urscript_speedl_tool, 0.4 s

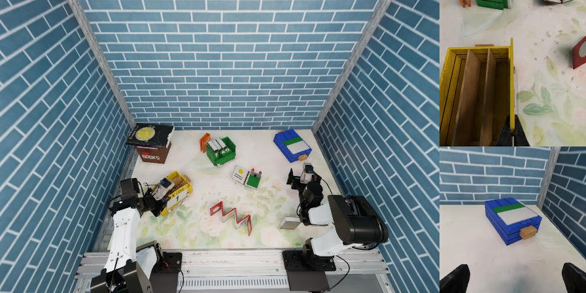R 401 765 490, 20 15 97, 98 -11 -18, 92. L -219 771 353, 47 71 52, 73 2 -69, 4. Camera 895, 1 76 65, 100 -1 0

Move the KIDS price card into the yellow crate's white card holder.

speedl(in_tool([0.000, 0.000, 0.000, 0.00, 0.00, 0.00]), a=5) # right
rq_move(0) # right
speedl(in_tool([-0.017, -0.001, 0.001, -0.01, 0.13, 0.01]), a=5) # left
rq_move(255) # left
